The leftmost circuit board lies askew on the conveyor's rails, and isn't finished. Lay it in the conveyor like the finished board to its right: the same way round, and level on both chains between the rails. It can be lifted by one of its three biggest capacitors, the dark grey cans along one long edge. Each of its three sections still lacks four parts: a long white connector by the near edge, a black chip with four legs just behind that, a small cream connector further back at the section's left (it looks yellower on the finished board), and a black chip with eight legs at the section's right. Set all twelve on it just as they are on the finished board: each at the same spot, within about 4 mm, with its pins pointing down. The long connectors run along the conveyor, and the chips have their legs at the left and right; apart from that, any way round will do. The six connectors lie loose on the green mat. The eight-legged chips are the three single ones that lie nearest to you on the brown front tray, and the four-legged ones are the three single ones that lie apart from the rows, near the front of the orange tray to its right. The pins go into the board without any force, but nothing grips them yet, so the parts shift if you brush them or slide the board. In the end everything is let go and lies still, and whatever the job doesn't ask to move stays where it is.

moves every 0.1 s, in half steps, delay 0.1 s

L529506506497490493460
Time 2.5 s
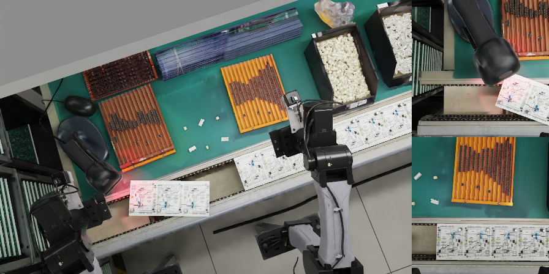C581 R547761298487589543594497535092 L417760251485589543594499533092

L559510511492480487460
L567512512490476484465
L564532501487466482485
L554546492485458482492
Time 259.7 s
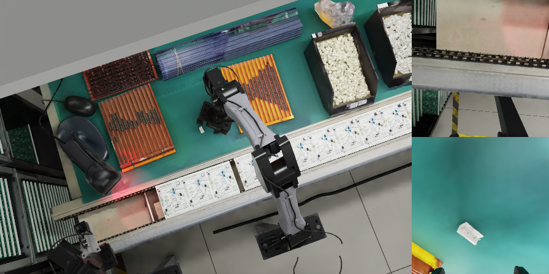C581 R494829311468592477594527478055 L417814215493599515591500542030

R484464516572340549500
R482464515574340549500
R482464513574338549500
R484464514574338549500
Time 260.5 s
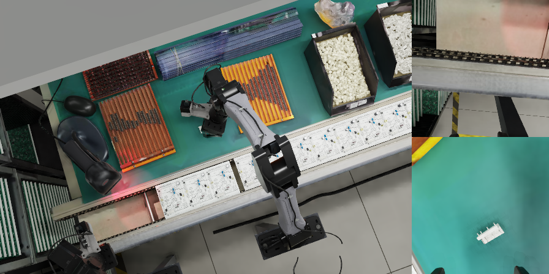C581 R493829311469593478508525596055 L417814215493599515591500542030

R485480516535420562500
R485478516518454555500
R487478520510472558500
R482482515505478561500
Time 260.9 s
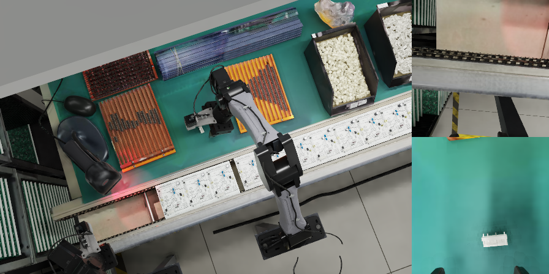C581 R493829311460589476467510594055 L417814215493599515591500542030

R480488509500484555500
R483496508499488548500
R485502508498490542500
R487504508498490540500
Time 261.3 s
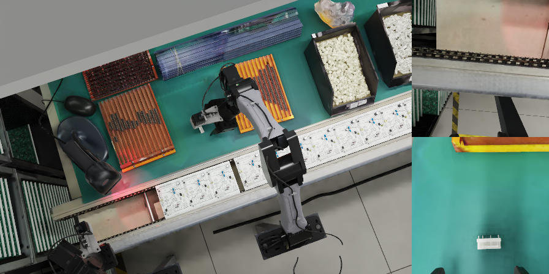C581 R493829312447580473460504591055 L417814215493599515591500542030

R489500508499494534500
R488494510502496529500
R486488510502498525500
R486488510503498521500
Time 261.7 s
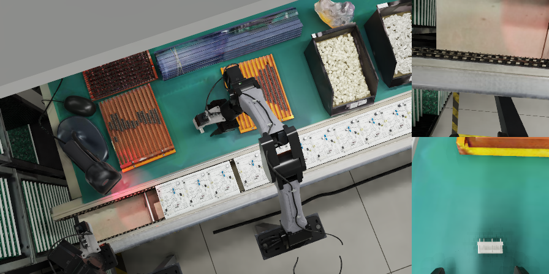C581 R493831312442576470457503590055 L417814215493599515591500542030

R488488510503500519500
R490490511501500518500
R491490509502500516500
R493494505500500512500
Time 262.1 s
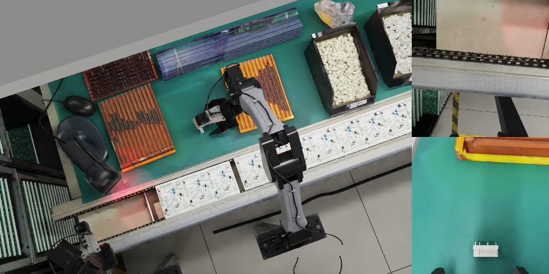C581 R492830312439573470456500590055 L417814215493599515591500542030

R494494501499500508500
R496496499
hold
hold
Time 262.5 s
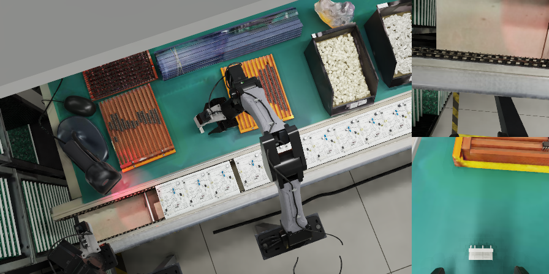C581 R491829313435570470456498590055 L417814215493599515591500542030

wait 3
R494508497
R488516496
R483522493
R481524493
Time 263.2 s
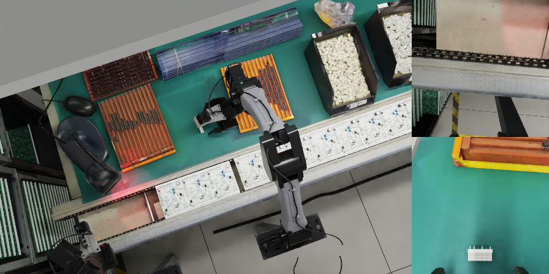C581 R491830313435570471456497590055 L417814215493599515591500542030

R485520492
R485520492
R487520490
R488522488
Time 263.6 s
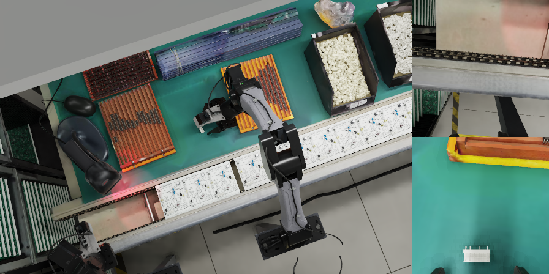C581 R491832314435570471457496590055 L417814215493599515591500542030

R488522488
R488520488
R487516490
R488512488
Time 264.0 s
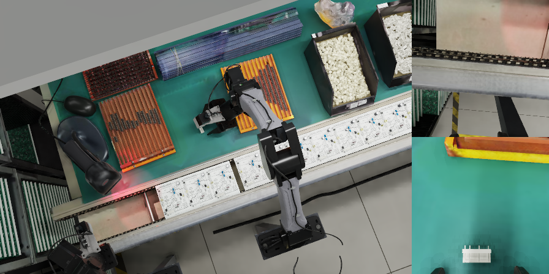C581 R491834313435570471457496590055 L417814215493599515591500542030

R488508488
R488508488
R488506488
R490506488
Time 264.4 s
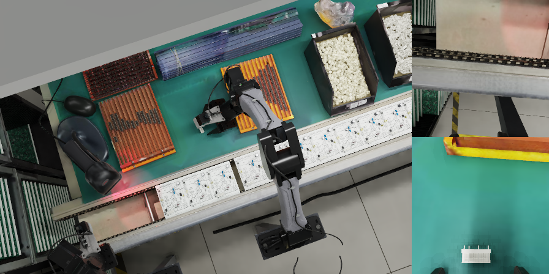C581 R491835313435570472457496590055 L417814215493599515591500542030

R491506491
R495504495
hold
hold
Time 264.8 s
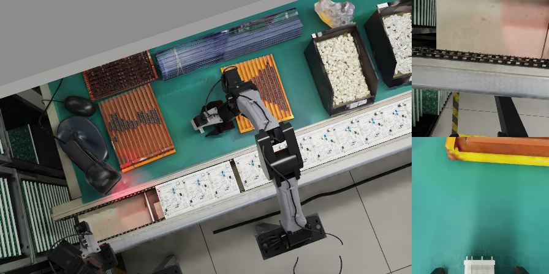C581 R489835312435570470456498590055 L417814215493599515591500542030

hold
hold
R502502498500498500495
R502502500500498500495
R502500500500498500492
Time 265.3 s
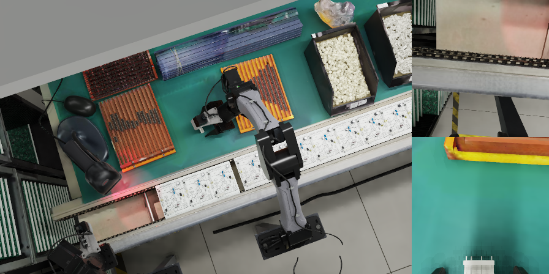C581 R489835312435570470457498590052 L417814215493599515591500542030

R502498500502498500492
R502498500502498498492
R502498500502498498492
R502498500502498498492
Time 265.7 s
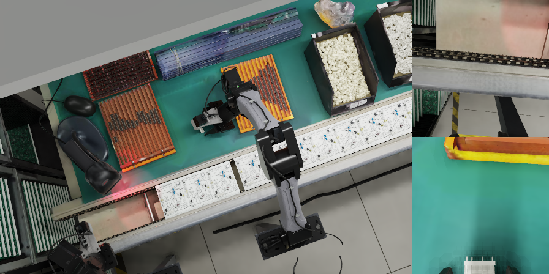C581 R489836312435570470457499590041 L417814215493599515591500542030

R502498500502498498492
R502498500502498500492
R502498502502498500492
R500498502502500500492
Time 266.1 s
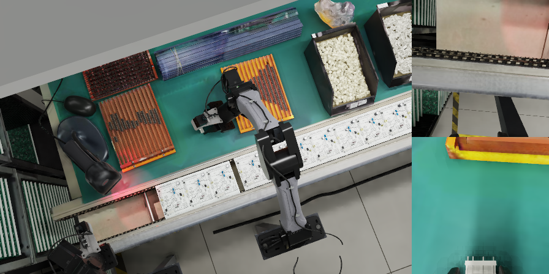C581 R489836312435570470456498590030 L417814215493599515591500542030

R500498502500500498492
R500498502500500500492
R499498504500500500492
R499498504502500500492
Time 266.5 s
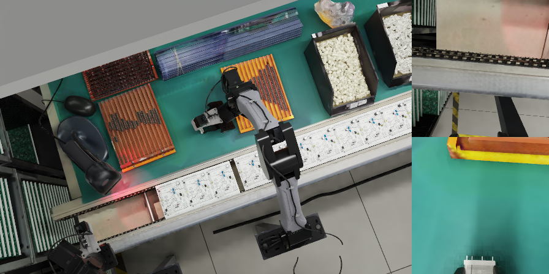C581 R489836312436570470456498590023 L417814215493599515591500542030

R499498504500500500495
R500498502500500500506
R498448502
R498402502
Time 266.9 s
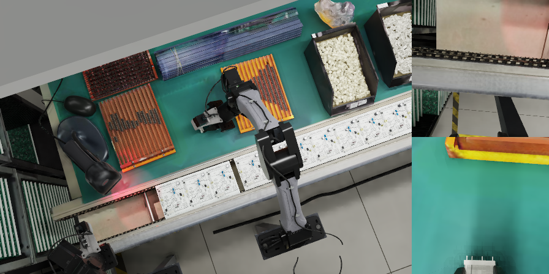C581 R489835312436571470456498590023 L417814215493599515591500542030

R496392483512496502500
R496396461526492504500
R494422443538488504500
R490450444550484503500
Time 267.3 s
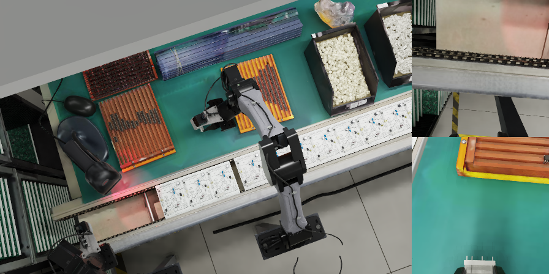C581 R489825309437572471454495589023 L417814215493599515591500542030

R488476460558482505500
R488488472562482505500
R488486482564482503500
R486480486566482504500
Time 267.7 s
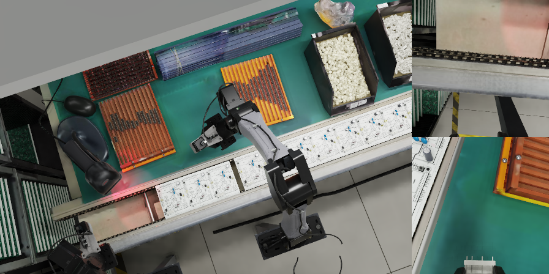C581 R489823297441578479445480581023 L417814215493599515591500542030

R484478485568480504500
R484478484568480504500
R486480484566480502500
R486480484567480500500
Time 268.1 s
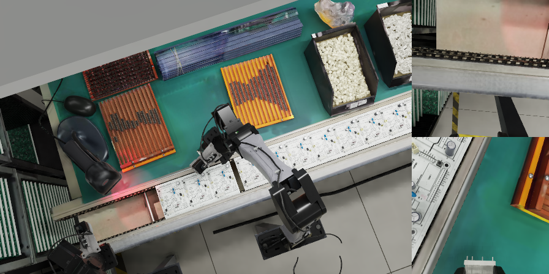C581 R489824289445583492435463567023 L417814215493599515591500542030

R486478486567480498500
R486478486565482497500
R486478486565482497500
R488478486563482495500
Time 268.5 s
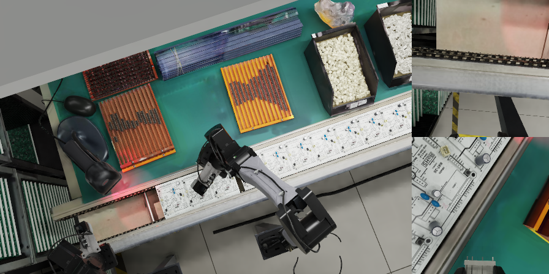C581 R488825281450586505425453546023 L417814215493599515591500542030

R488476486564482493500
R488474488562482493500
R488474488562484493500
R490474486560484491500
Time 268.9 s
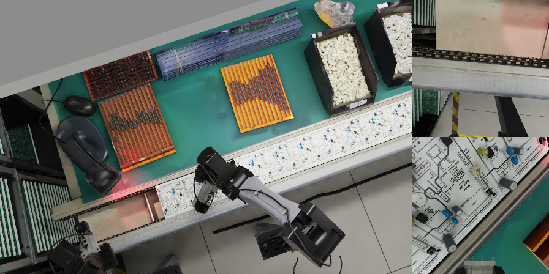C581 R487826273455588518415452523023 L417814215493599515591500542030

R490474486558486490500
R492474487558486490500
R492480487556486488500
R494486485556488488500
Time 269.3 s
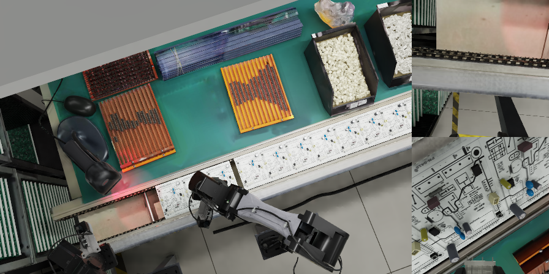C581 R486827265461587531409459500023 L417814215493599515591500542030

R492482485555488486500
R494480485553488486500
R496478485551490481500
R500480484550490477500
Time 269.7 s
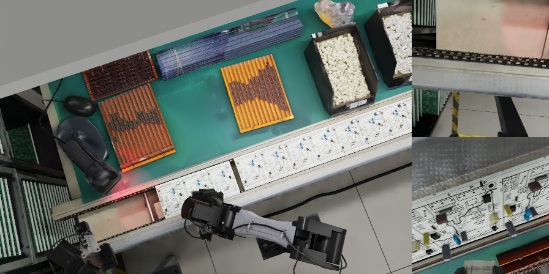C581 R485827258466582545406472480023 L417814215493599515591500542030

R503486482548492475500
R496484483546492474500
R496494487539496482500
R499502492532500491500
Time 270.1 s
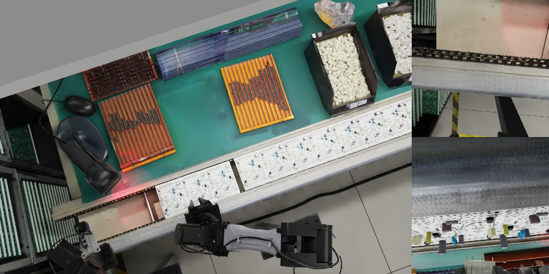C581 R484829251473578556406493465023 L417814215493599515591500542030

R503504496525504498500
R499496504518508505500
R497498508513508508500
R496498512511510510500
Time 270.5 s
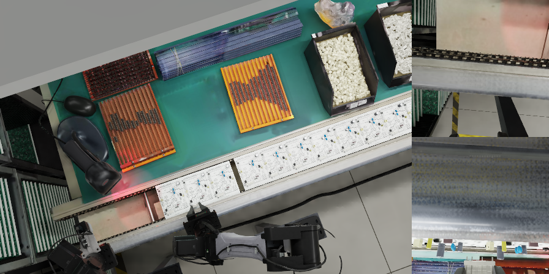C581 R485832249477575562408503462023 L417814215493599515591500542030

R494500511508508511500
R490502511508508513500
R488498510508506515500
R491502509508506515500
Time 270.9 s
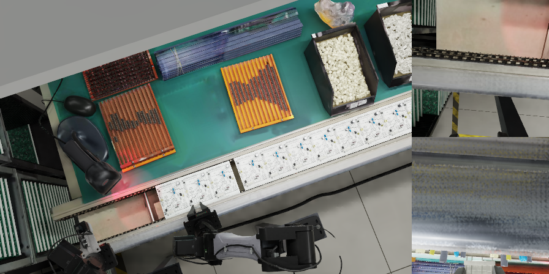C581 R486834249479575563407506463023 L417814215493599515591500542030

R495504509508506513500
R497502510508506513500
R499500510508506511500
R499494510508506511500
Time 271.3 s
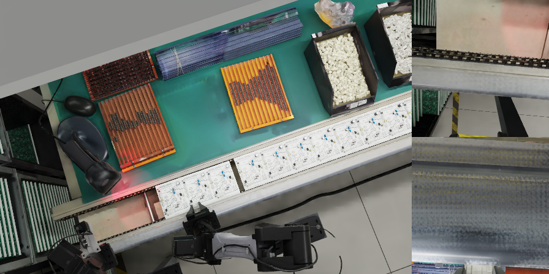C581 R485836249478575563407505463023 L417814215493599515591500542030

R499492510506506511500
R501492510506506511500
R501492510506506511500
R499492508506506511500
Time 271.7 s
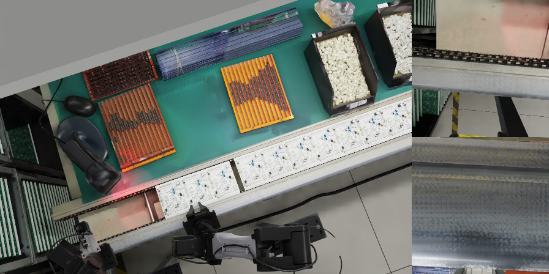C581 R485836249478574564407504463023 L417814215493599515591500542030

R497492506505504509500
R495492503503502507500
R498494500
R498494500
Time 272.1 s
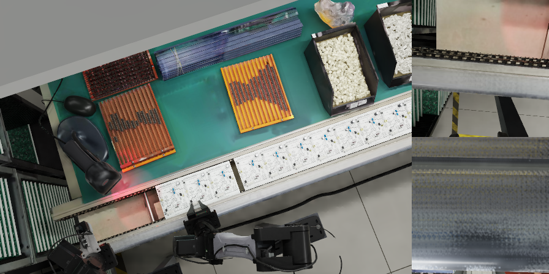C581 R485836250477571566406502465023 L417814215493599515591500542030

R500496498
hold
hold
hold
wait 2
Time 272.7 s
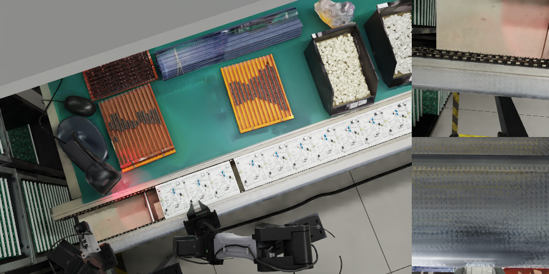C581 R484835250476571566406501465023 L417814215493599515591500542030

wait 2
R500506500
R500512500
R500518500
R498522500
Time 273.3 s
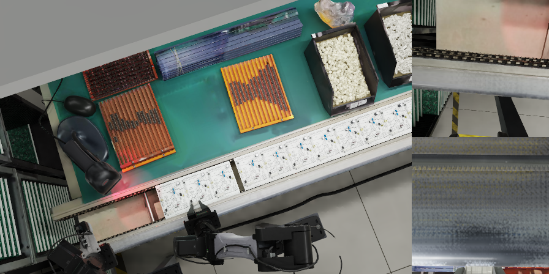C581 R485835250476571566406501465023 L417814215493599515591500542030

R498520500
R500520500
R502520500
R504520501
